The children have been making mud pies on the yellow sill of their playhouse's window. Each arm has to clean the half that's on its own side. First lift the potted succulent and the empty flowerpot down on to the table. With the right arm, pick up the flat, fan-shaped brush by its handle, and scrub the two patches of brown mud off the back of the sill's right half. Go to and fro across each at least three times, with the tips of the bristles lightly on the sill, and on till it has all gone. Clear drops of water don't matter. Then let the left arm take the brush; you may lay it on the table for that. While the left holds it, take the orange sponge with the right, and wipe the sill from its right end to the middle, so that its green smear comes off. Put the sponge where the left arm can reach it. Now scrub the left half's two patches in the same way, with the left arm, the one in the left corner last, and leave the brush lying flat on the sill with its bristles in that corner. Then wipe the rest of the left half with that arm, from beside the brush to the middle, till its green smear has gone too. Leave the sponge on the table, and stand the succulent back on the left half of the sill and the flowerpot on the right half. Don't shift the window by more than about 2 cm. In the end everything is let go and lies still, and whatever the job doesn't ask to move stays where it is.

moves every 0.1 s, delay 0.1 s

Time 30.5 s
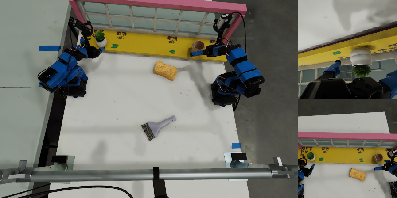C570 R567642359481579558596502528095 L448647365538562568585507447087

R504497506 L498497503500497498500
R500496503 L501497502
R500495503 L500498502
R500495503 L500498501
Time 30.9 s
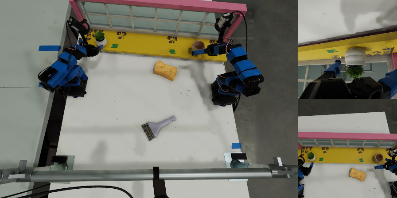C570 R568642360484579559597500526095 L447647366536562570588502453086

R500496503 L500497501
R501498502 L500498501
R500499502
R500499501
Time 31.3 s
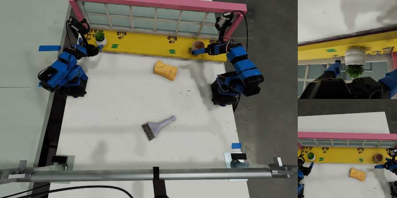C570 R568641361484578560597500526095 L447646367536562570588502453086

hold
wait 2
R498506506 L504505507
R496513511 L507511514
R495521514498499499500 L508518517498500502500
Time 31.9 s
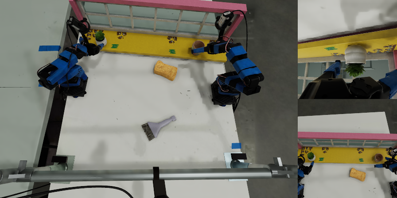C570 R568642363483576562597500526095 L448647369537560571588502453086

R494522517 L509520519498500502500
R493522513498498500492 L507517516498499502491
R491519509498498500492 L503514513498499501491
R491512505499497500483 L500508510499498501482
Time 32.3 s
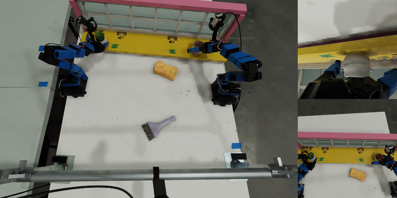C570 R566650370483577562596500526091 L452653376536561571589502454081

R493507501499497500487 L497505505499498501487
R494503500499498500460 L497502502500498500460
R496501500500498500460 L499501500500499500460
R498500499500499500460 L500501500499500500460
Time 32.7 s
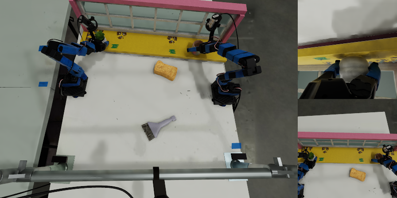C570 R564652371482577561596500528065 L451654379534561572590502456055

R499501498499499500460 L500501500499500501460
R499502498499499500460 L500501500500501501460
R499502498499499500460 L500500499500500500460
R498495499500499500490 L500495499
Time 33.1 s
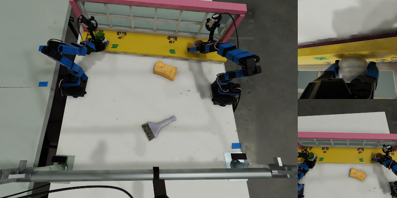C570 R564652371482577561596500529062 L451654379534561572590502456053

R499489500 L500490500501501500490
R499487499 L501487500
R499484501 L501485501
R498487503503500501490 L501490502
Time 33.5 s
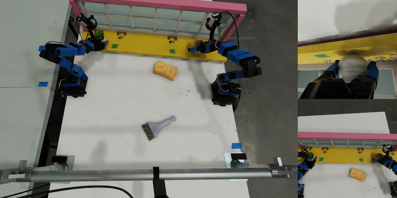C570 R564650370483579559596500529062 L451652378533563570590502456053

R498493503503500501490 L502493503
R499496501 L502495502
R499496501 L502495502
R499496501 L501495502
R499496501 L502495502
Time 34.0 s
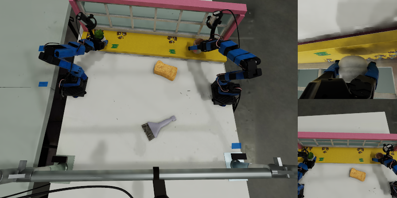C570 R564649370482578560596500529062 L451651378533563570590502456053

R499497501 L501497501
R499498501
R500499500
hold
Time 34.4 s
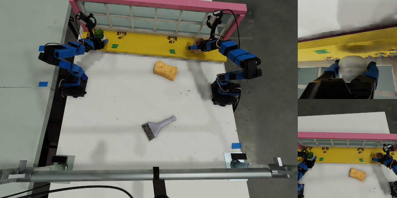C570 R564648370482578560596500529062 L451650378533562571590502456053

hold
hold
hold
R496499492500497500490 L512499492499506500490
R491498485499494500490 L524498483499513501490
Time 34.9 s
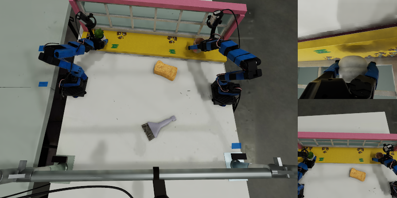C570 R563647370481577561595500530062 L451650378534562571590502455053

R487501475498490499490 L535499474499520501490
R484504469498487499490 L539500469499523500490
R486508468500486500490 L536506463498524501490
R488512468500486500490 L533511460498524502490
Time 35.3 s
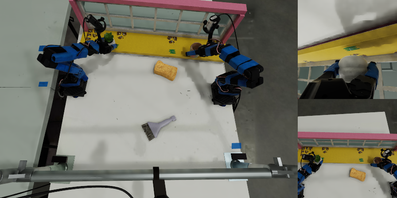C570 R558647361472576558590500544062 L464649369552561560574502433053

R490518471499487500490 L529514457499524502490
R492520474500488500490 L526516456499524501490
R495519480501490500490 L521521455499523502490
R498519485500493500490 L516525456499522503490
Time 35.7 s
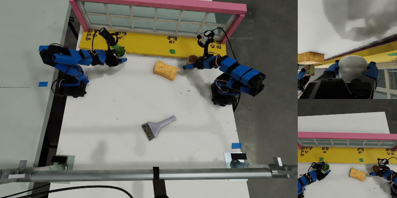C570 R555654349463577551581500559062 L476653352569561539547503412053

R500516491499496499490 L510524466499517502490
R501513494 L505521476500512502490
R501510497 L501515488499506502490
R502509497497500498490 L499510494
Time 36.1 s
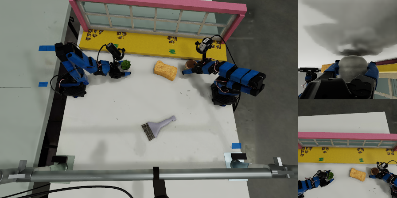C570 R554658346459576551578500563062 L479662340574563523528503404053

R502506497497500498490 L500505498
R502504497 L499503499
R502504497 L499502499
R502504498 L499502498
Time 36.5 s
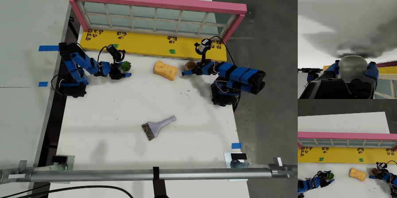C570 R554659346460577550578500563062 L480662341575561524528503404053

R502504498 L498503498
R502503498 L498503498
R501502499 L499502499
L500502499
L499501499
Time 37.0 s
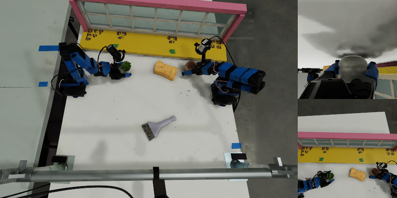C570 R554659346460577550578500563062 L480662341575561524528503404053

L499501499
L499502499
hold
R501501499500500500525 L499501499500500501523
R501501499500500500525 L499501500500500500523
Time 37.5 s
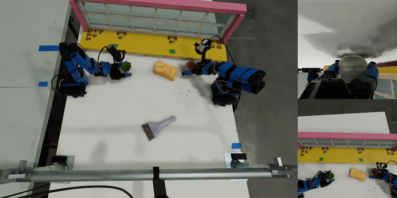C570 R554659346460577550578500563063 L480662341576561523527503404054

R500500500500500500521 L500500500500500500520
R499498501501500501506 L500500501500500500506
hold
hold
